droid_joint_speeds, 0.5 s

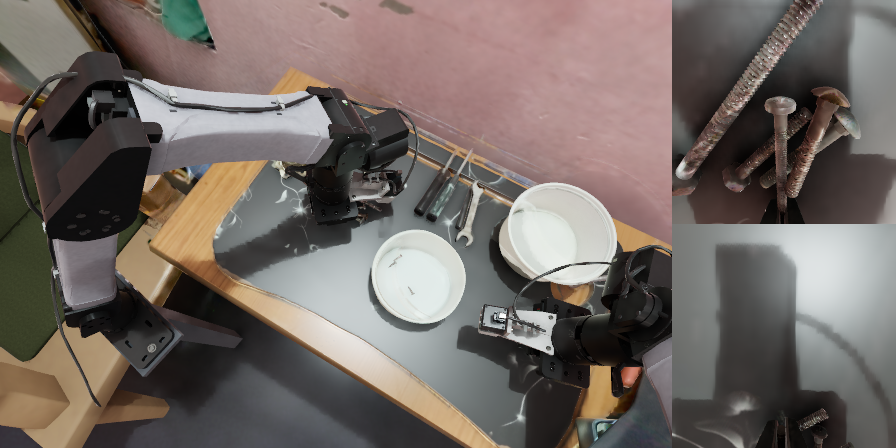R joints 10 120 90 -63 -8 -104, 372 -214 24, -8 13 -99, 91 41 -2, 6. L joints -24 120 88 -61 1 15, 348 156 12, -5 2 -100, -63 -77 2, 4. Camera 165 -11 619, 27 22 -94, 64 -77 0

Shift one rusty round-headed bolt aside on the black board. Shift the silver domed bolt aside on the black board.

[0.14, -0.38, -0.40, 0.10, 0.35, 0.15, 1.00, -0.01, -0.42, -0.36, 0.00, 0.02, 0.39, 1.00]
